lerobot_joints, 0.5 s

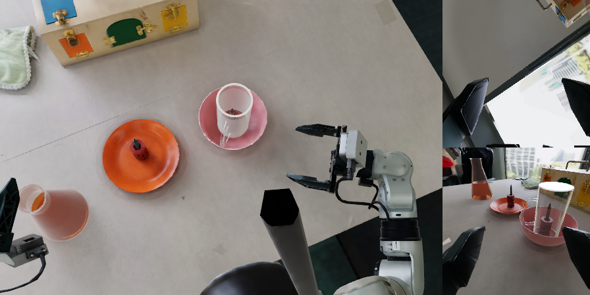R joints -7 -34 -22 1 29 8 78, 266 -175 118, 49 87 -6, 87 -50 -3, 82. L joints -24 109 -45 5 31 -3 54, 330 285 248, 86 -49 10, 40 56 -72, 82. Camera 82 30 925, 28 -10 -96, -32 -95 0
{"right_j1.pos": -7.4, "right_j2.pos": -33.7, "right_j3.pos": -22.3, "right_j4.pos": 1.1, "right_j5.pos": 28.9, "right_j6.pos": 8.1, "right_j7.pos": 77.6, "right_grip.pos": 99, "left_j1.pos": -24.0, "left_j2.pos": 108.9, "left_j3.pos": -44.9, "left_j4.pos": 5.0, "left_j5.pos": 31.0, "left_j6.pos": -3.3, "left_j7.pos": 53.9, "left_grip.pos": 99}

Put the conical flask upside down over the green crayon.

{"right_j1.pos": -7.4, "right_j2.pos": -33.7, "right_j3.pos": -22.3, "right_j4.pos": 1.1, "right_j5.pos": 28.9, "right_j6.pos": 8.1, "right_j7.pos": 77.6, "right_grip.pos": 100, "left_j1.pos": -14.5, "left_j2.pos": 82.6, "left_j3.pos": -54.0, "left_j4.pos": 36.9, "left_j5.pos": 56.3, "left_j6.pos": 39.3, "left_j7.pos": 82.3, "left_grip.pos": 100}
